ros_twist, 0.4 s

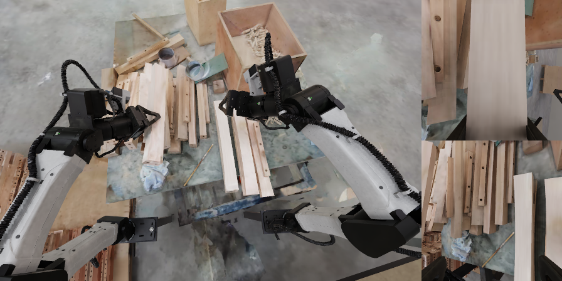R 344 -88 254, 41 49 -77, 7 -86 -51, 94. L 328 171 227, 48 -60 -64, 13 -67 73, 48. Camera 57 12 735, 36 -4 -93, -5 -100 2

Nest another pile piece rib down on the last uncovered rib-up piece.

right_twist: {linear: {x: 0.019, y: 0.034, z: 0.021}, angular: {x: 0.14, y: 0.03, z: 0.00}}
right_gripper: {position: 0.094}
left_twist: {linear: {x: -0.022, y: -0.112, z: -0.002}, angular: {x: 0.04, y: -0.02, z: 0.00}}
left_gripper: {position: 0.005}
